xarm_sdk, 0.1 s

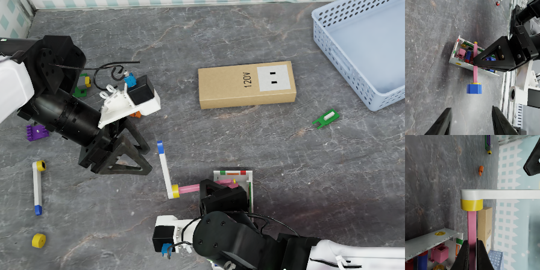R 220 64 99, 76 45 -46, 48 7 87, 9. L 246 167 168, -17 -69 -70, -87 -22 43, 47. Camera -1 5 713, 47 11 -88, 6 -99 -9
right.set_servo_cartesian([219.6, 64.4, 99.5, 117.8, -9.5, 115.8])
right.set_gripper_position(79)
left.set_servo_cartesian([245.9, 166.6, 168.2, 148.4, -34.2, -56.5])
left.set_gripper_position(434)

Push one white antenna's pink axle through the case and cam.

right.set_servo_cartesian([219.5, 64.2, 99.2, 117.8, -9.6, 115.7])
right.set_gripper_position(21)
left.set_servo_cartesian([243.1, 159.3, 166.7, 143.5, -35.5, -52.7])
left.set_gripper_position(438)
